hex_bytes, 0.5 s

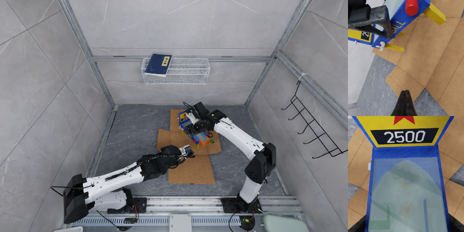R 120 700 475, -21 90 38, 87 0 49, 84. L 13 694 347, 34 57 75, 40 63 -66, 0. Camera 889, 1 77 64, 100 -1 0

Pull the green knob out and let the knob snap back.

787828860823B8F7F840B5806379106DC88E3CDFFF
